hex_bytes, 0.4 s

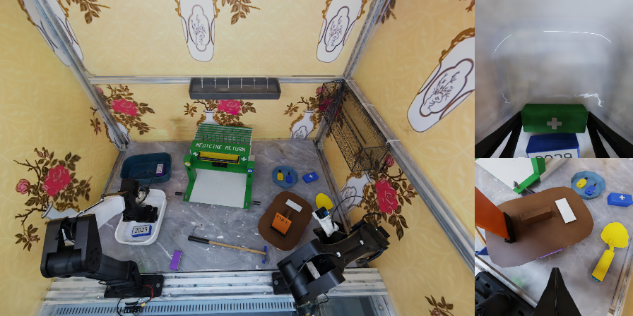R 305 774 285, -35 75 56, 84 -1 54, 0. L -402 874 382, 1 99 17, 100 0 -4, 87. Camera 895, 1 77 64, 100 -1 0

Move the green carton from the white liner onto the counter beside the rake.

800800800800800800FFF80080080080080080928F
